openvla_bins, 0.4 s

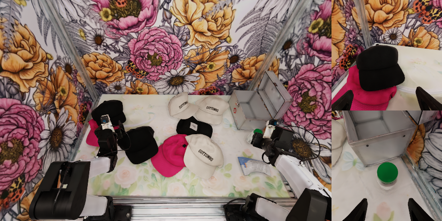R 492 144 754, 29 -11 95, 92 29 -25, 59. L -297 77 782, -30 -57 77, 95 -22 21, 93. Camera 795, 0 -64 -76

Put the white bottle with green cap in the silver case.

128 128 128 128 129 128 163 128 128 128 128 128 128 255
